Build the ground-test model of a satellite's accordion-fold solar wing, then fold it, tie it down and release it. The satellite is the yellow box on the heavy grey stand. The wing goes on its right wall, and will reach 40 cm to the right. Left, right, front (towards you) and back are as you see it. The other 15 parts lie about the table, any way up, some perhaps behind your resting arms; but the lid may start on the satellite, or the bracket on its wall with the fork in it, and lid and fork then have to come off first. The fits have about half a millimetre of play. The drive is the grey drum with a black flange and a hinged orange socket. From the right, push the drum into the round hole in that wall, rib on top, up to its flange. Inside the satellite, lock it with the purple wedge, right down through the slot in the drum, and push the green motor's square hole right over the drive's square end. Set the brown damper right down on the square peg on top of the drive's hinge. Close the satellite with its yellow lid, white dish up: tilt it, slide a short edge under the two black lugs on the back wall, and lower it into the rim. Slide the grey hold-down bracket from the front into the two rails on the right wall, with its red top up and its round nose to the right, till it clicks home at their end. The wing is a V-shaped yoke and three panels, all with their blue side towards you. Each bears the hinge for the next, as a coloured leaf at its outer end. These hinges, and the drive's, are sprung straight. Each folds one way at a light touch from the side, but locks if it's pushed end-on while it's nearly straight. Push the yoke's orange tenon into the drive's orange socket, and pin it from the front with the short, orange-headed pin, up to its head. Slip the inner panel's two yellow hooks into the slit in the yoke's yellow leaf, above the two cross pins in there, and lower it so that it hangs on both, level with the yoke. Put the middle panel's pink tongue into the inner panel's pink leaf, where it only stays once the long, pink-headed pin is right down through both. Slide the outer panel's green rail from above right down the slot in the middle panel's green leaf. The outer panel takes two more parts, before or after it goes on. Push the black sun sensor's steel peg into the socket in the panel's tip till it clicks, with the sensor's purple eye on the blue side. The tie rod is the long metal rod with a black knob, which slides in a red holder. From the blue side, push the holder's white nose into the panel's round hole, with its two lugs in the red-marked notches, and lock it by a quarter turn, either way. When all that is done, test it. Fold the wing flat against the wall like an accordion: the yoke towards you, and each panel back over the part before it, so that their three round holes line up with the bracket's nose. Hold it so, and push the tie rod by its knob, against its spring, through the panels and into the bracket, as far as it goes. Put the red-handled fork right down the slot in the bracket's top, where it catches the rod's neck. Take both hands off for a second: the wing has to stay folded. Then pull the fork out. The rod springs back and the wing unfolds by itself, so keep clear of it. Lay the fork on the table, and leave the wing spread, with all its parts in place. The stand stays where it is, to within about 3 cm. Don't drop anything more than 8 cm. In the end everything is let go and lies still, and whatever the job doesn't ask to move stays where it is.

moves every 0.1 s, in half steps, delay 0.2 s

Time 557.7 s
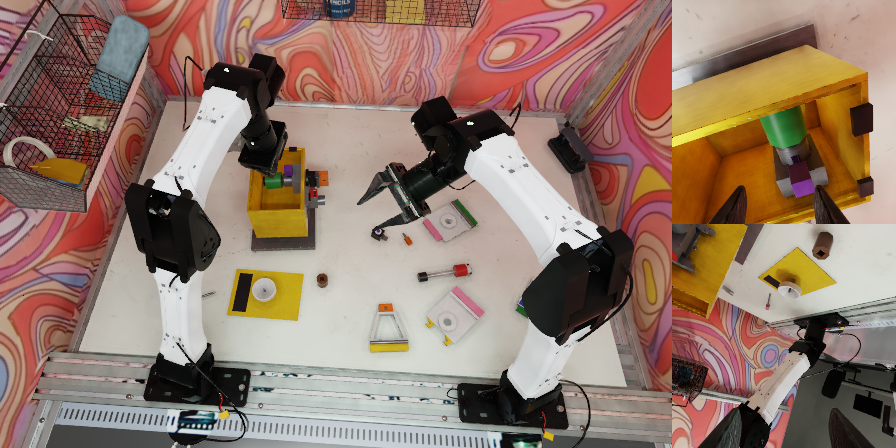C562 R514659337426563478550531419052 L468672377509599512529486595042

R480586493534472462500 L480432443523552508500
R481582494534472465500 L482436441524552509500
R483580497534472465500 L482438441523552511500
R484578499536470464500 L481442440524552512500
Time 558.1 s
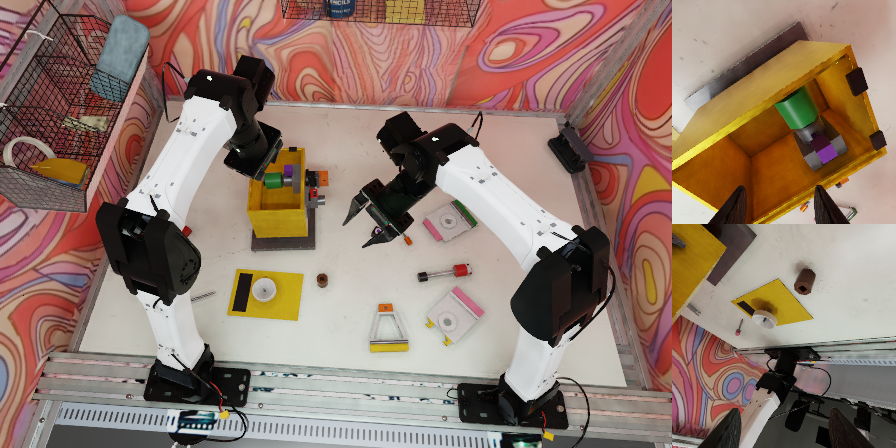C562 R509669333440577478566532432052 L465666370509598519551479584042

R486576501538470464500 L482446441524552512500
R487572499538470464500 L481452440525552514500
R487568499537470466500 L481454440525552514500
R487564502538470467500 L480456443525550517500
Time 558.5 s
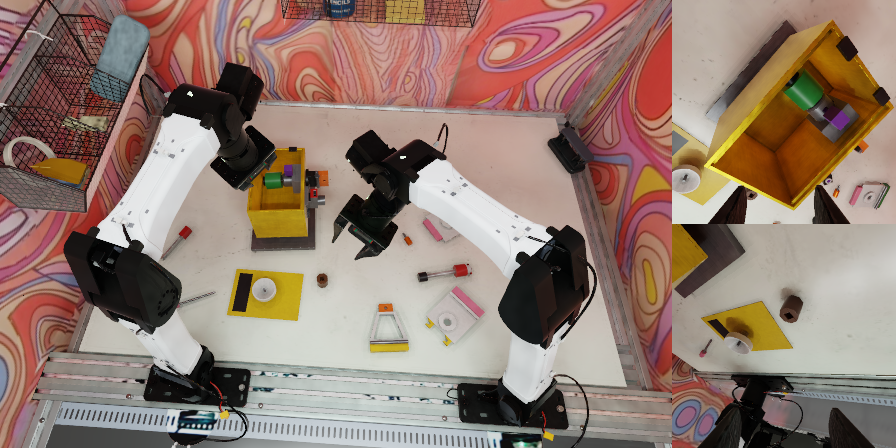C562 R505678331456588483580530449052 L463661363510596527570474566042

R487562502538470467500 L480460443525550517500
R487558502539468469500 L480464443525550517500
R487554502539468469500 L479468441526550518500
R487550502539468469500 L480470443526550518500
